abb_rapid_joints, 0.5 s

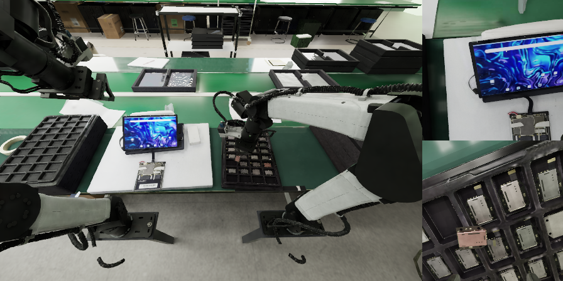R joints 29 90 62 -56 0 -37, 254 -139 82, 9 6 -99, 91 -41 6, 46. L joints 12 76 99 -84 6 12, 273 320 311, 49 0 -87, -3 -100 -2, 94. Camera -77 -1 558, 62 -2 -79, -2 -100 1
T_ROB_R: MoveAbsJ [28.9,89.6,62.5,-56.5,-0.1,-37.0], vmax, fine, tool0;
T_ROB_R: g_MoveTo 46.4;
T_ROB_L: MoveAbsJ [11.9,76.0,98.6,-83.8,5.8,12.4], vmax, fine, tool0;
T_ROB_L: g_MoveTo 94.0;

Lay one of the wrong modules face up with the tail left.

T_ROB_R: MoveAbsJ [31.3,90.9,60.4,-53.0,-0.1,-37.5], vmax, fine, tool0;
T_ROB_R: g_MoveTo 45.9;
